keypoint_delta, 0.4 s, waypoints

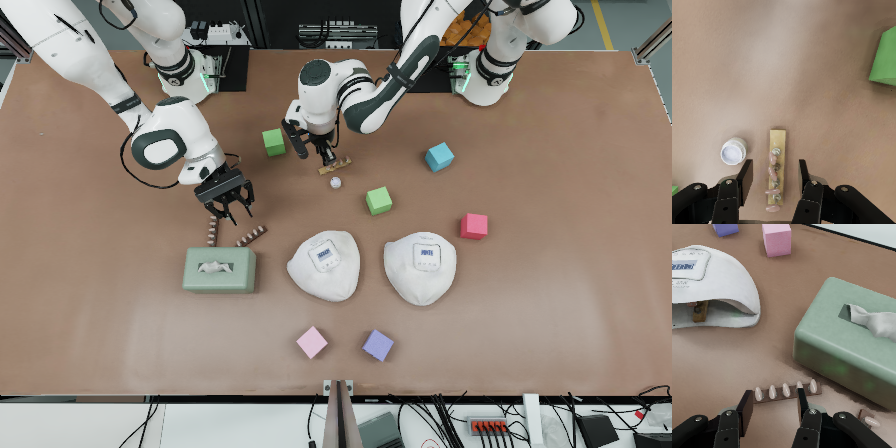R -269 952 346, 29 81 -51, -87 0 -50, 46. L -40 974 556, 1 100 -1, -44 1 90, 46. Camera 1065, 0 95 32, 100 0 0

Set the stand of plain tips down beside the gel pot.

R500499499504501503496501499 L573452530499499508500501498
